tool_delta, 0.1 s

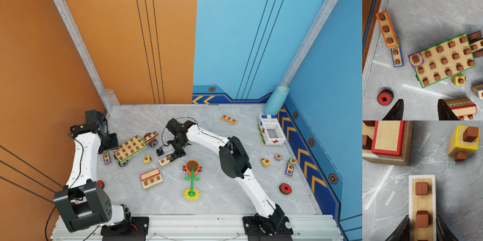R -67 833 446, -44 88 -20, -50 -5 86, 31. L -332 688 426, -7 94 33, 96 -3 28, 45. Camera 871, -1 76 65, 100 1 0

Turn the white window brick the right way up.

R495497508501500501469 L500500500500500500501
